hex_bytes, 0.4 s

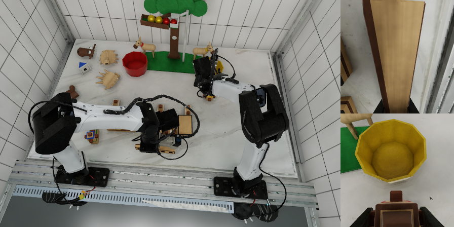R 178 755 587, 23 71 67, 95 0 -32, 53. L -69 788 277, -2 100 -3, -6 -3 -100, 22. Camera 847, 1 88 48, 100 -1 0

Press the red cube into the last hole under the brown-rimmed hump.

800800800800800800DE75BE6C17616AC8204C7FFF
